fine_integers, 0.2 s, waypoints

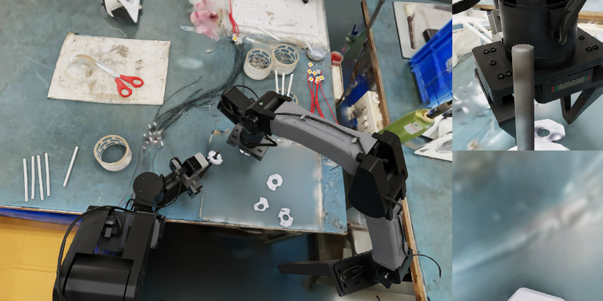R 400 -80 20, 12 -11 -99, -69 -72 0, 59. L 355 45 91, 39 -92 -6, -92 -38 -11, 7. Camera 128 152 744, 35 -22 -91, -26 -96 13
40034,-7985,2036,28565,-11417,2286,5902,35539,4473,9122,15108,-11317,15380,662

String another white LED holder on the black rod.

39754,-8060,1299,28429,-11334,2037,5914,35550,4467,9121,15081,-11328,15392,0
